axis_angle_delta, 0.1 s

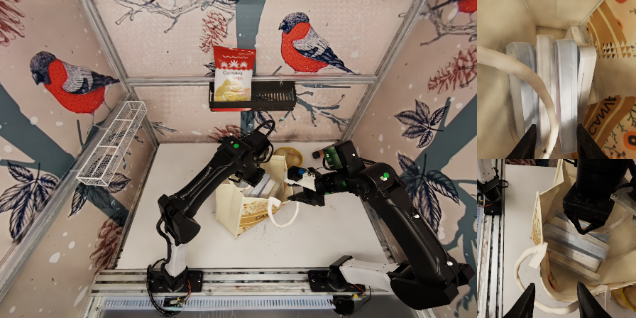R 197 -106 337, 21 69 -70, 98 -14 15, 43. L 299 11 254, 23 -22 -95, -61 -79 3, 39. Camera -124 58 887, 64 1 -77, 0 -100 -1

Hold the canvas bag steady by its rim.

right position: -0.9 0.6 -0.8; rotation: -0.01 0.33 0.94 4.3; gripper: 4.3
left position: 0.2 0.3 -0.2; rotation: 0.56 0.49 0.67 0.7; gripper: 4.0
